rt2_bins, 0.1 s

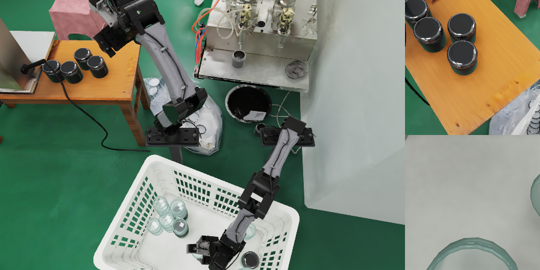R -403 123 56, 1 64 -77, 100 1 1, 60. L 140 376 705, 42 55 -72, 79 -61 0, 92. Camera -492 109 1302, 46 0 -89, 0 -100 0

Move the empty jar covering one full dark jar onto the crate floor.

0 128 128 127 128 128 128 96 128 128 128 128 128 128 0
